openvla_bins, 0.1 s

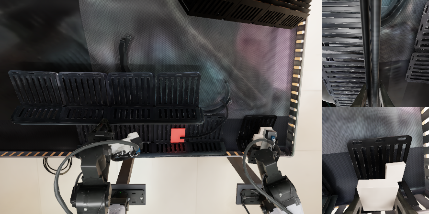R 373 135 1063, 8 -56 83, 100 9 -4, 46. L -168 53 843, -1 -70 71, -2 71 70, 17. Camera 1126, 1 18 -98

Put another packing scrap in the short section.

128 125 140 130 127 128 0 128 128 128 128 128 128 0
